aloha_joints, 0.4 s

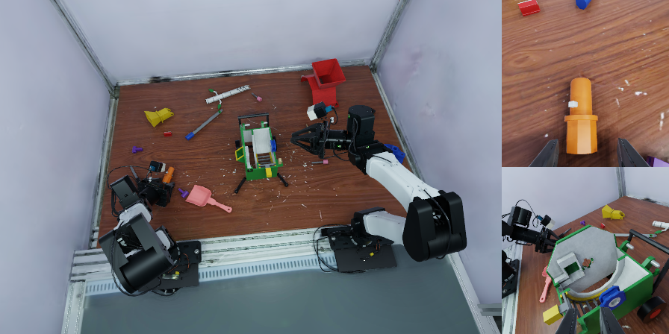R joints 9 63 34 3 -60 -4, 260 -116 214, 31 92 -23, 88 -37 -31, 16. L joints 29 62 9 1 36 41, 240 325 25, 73 -27 -63, -39 -92 -5, 45. Camera -199 45 936, 46 -2 -89, -9 -100 -2
[0.512, 1.089, 0.160, 0.016, 0.625, 0.715, 0.51, 0.152, 1.103, 0.596, 0.054, -1.052, -0.078, 0.19]

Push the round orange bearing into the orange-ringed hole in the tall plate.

[0.463, 1.181, 0.131, 0.187, 0.560, 0.659, 0.51, 0.152, 1.103, 0.596, 0.054, -1.052, -0.078, 0.19]
